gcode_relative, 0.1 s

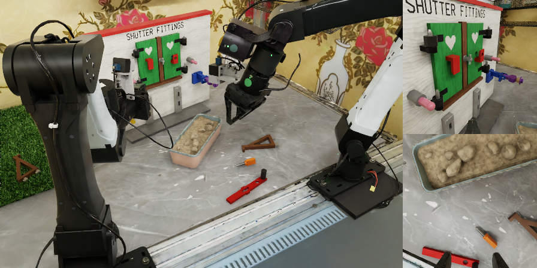R 191 -91 144, 26 22 -94, 38 -92 -11, 37. L 365 78 186, 71 -70 7, -70 -71 0, 0. Camera -355 291 545, 73 -39 -56, -47 -88 0

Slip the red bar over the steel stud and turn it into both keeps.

T1 G91 G1 X-9.8 Y-1.3 Z-4.7 A-0.9 B1.7 C-0.7 S38.0
T2 G91 G1 X0.1 Y0.6 Z-0.3
